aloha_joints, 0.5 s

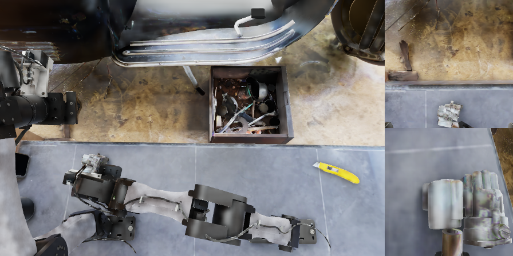R joints 79 132 98 -20 18 -9, 157 283 38, 40 49 -77, 92 -23 33, 15. L joints 12 77 98 -83 6 11, 279 313 307, 46 0 -89, -1 -100 -1, 92. Camera 44 -5 885, 30 1 -95, 2 -100 0
[0.202, 1.343, 1.705, -1.454, 0.103, 0.190, 1.00, 1.379, 2.310, 1.719, -0.341, 0.313, -0.163, 0.16]

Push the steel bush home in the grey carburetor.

[0.202, 1.343, 1.705, -1.454, 0.103, 0.190, 1.00, 1.380, 2.337, 1.731, -0.362, 0.308, -0.169, 0.10]
